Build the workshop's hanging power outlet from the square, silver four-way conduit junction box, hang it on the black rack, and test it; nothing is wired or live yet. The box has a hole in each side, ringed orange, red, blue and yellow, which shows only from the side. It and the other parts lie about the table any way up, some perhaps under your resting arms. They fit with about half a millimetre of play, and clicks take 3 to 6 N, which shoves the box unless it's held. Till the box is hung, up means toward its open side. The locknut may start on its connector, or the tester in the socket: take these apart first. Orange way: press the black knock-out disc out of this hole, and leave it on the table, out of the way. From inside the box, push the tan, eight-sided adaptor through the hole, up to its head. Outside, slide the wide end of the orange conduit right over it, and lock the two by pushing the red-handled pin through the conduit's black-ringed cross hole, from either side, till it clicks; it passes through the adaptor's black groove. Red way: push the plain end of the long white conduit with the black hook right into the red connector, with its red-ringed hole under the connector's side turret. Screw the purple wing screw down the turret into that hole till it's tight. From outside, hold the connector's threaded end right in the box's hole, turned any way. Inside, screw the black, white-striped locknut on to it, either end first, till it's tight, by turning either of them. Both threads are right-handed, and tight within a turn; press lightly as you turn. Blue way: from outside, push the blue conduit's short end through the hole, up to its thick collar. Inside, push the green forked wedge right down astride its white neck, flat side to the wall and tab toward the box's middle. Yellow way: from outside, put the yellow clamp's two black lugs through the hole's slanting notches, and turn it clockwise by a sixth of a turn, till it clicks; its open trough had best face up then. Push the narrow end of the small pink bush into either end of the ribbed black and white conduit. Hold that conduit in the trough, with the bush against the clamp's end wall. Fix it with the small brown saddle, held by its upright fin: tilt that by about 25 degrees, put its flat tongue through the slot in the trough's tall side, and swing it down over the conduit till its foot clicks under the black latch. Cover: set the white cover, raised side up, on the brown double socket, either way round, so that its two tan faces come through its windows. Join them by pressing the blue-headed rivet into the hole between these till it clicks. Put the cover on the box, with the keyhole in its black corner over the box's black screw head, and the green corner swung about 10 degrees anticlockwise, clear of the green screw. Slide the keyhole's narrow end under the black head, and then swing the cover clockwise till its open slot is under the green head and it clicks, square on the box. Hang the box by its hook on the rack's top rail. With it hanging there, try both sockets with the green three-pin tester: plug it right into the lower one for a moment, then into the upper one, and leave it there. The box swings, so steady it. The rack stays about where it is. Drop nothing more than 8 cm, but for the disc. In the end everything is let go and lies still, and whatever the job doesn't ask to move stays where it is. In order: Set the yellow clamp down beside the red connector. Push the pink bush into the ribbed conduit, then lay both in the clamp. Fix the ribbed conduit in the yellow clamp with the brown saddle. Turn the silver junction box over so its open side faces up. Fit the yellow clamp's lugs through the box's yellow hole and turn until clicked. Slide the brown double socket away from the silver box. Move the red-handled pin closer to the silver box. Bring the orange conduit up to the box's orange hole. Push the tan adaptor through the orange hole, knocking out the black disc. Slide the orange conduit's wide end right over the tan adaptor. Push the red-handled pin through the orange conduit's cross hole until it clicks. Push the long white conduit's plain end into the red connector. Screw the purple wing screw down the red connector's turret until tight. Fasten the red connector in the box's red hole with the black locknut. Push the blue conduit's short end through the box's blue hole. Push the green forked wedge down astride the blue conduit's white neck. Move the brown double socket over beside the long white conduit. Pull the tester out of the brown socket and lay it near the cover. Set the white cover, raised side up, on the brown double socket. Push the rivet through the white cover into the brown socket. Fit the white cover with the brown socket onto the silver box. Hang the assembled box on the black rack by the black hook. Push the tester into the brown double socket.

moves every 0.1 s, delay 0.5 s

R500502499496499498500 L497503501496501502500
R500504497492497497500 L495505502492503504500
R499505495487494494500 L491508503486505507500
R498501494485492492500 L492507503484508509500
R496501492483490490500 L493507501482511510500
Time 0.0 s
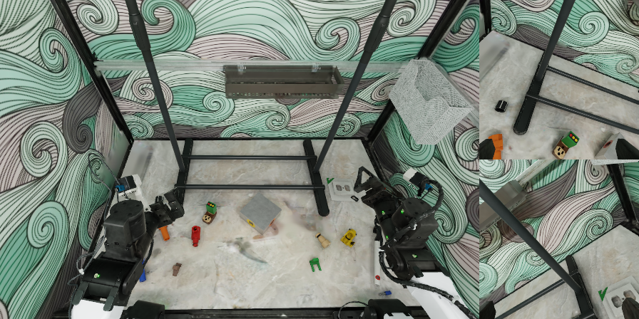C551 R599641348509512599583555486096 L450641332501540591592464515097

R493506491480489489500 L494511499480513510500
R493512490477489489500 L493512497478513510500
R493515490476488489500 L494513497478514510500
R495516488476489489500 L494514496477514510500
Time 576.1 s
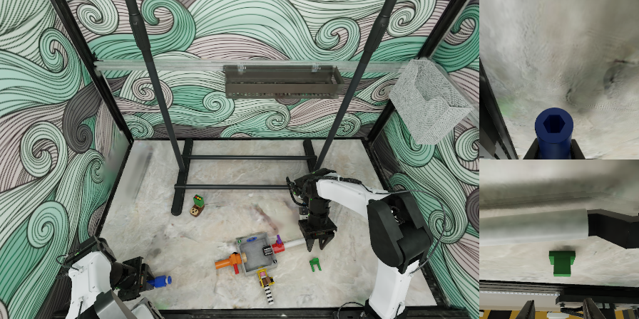C551 R565697313507587451599501516036 L438701289535593506483500599020

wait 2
R501507493
R501514489
R501514490
R499514495
R497512499504500501500
R498513498503499501500
R497510499503499501500
R497509499503500501500
R497509499503500501500
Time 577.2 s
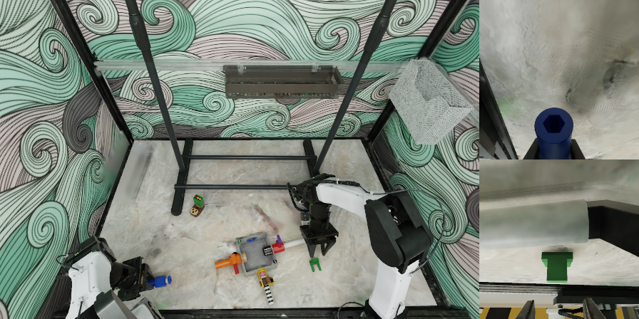C551 R567700310508585448599500516036 L438701289535593506483500599020

R498510498
R498509498
R497506500
R497504501
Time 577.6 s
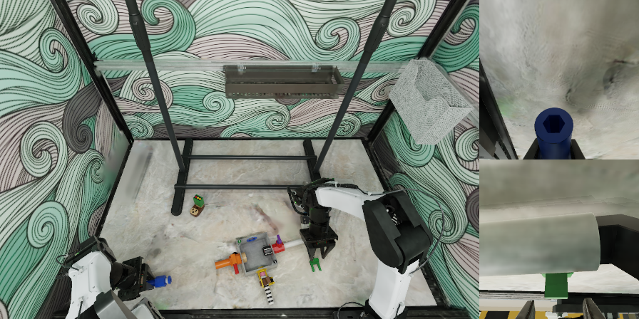C551 R567704308509585448599500516036 L438701289535593506483500599020

R496502502
R497501501
R497501501
R497501501
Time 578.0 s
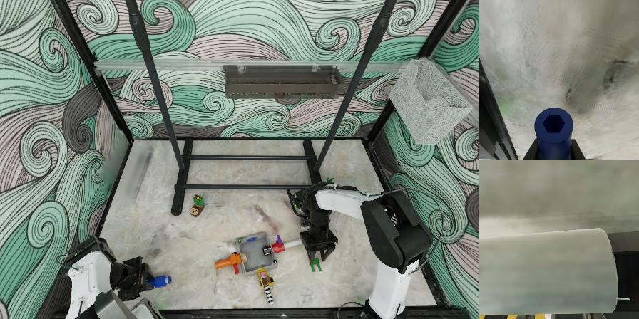C551 R568706307509585448599500516036 L438701289535593506483500599020

R497500501502500500464
R498499501502501500464
R499499501501501500484
R500499501501501500484
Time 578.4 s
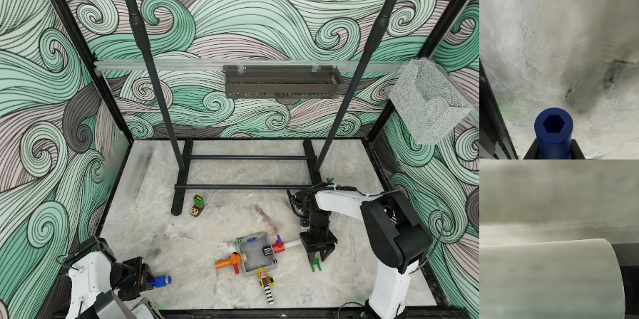C551 R567707307508586449599500517036 L438701289535593506483500599020

R500499501501500500484
hold
hold
hold
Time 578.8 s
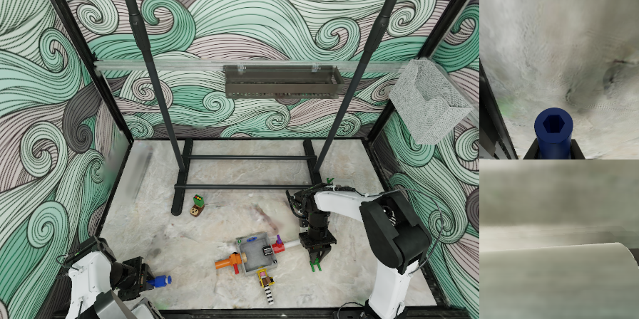C551 R567707307509586450599500517017 L438701289535593506483500599020

hold
hold
hold
hold
R500491500 L499489507500505501490
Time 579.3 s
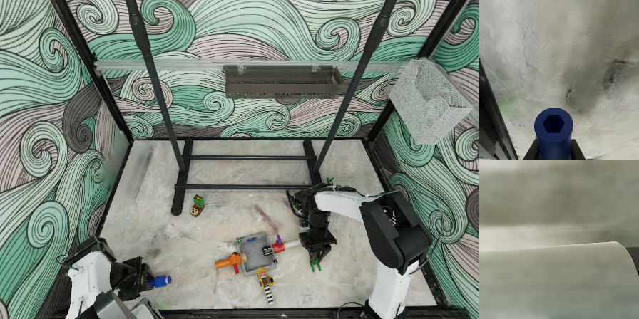C551 R567707307508586450599500516017 L438701289535593506483500599020

R500483499 L497478514500509501490
R500474499 L497465525500515501490
R500467500 L500460529497519499490
R500470500 L506465527495521498490
R501474498 L509471524494520498490
R502481496497500499490 L511480515494517498490
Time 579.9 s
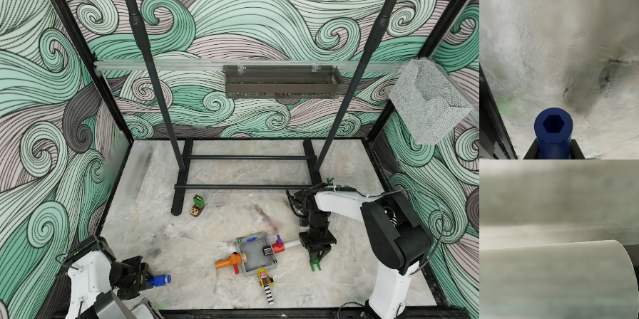C551 R567706307508587451599500516017 L437699291534594507485498599020

R498482497500500500490 L513484516494517499490
R494481499504500501490 L515485520495518499490
R492482502506500501490 L514488518495517500490
R487481504510500502490 L516491521496517500490
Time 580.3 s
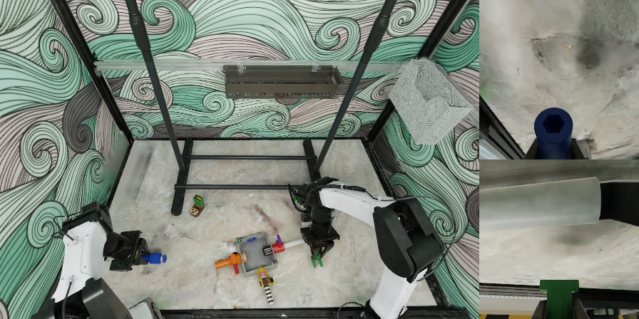C551 R566698308507588453599501516017 L435686305532595504505494600020

R484481505512500502490 L519493521495518500490
R485483505512500502490 L519496519495517500490
R482484508515501503490 L522499520496517500490
R481485511517501504490 L524501519496518501490
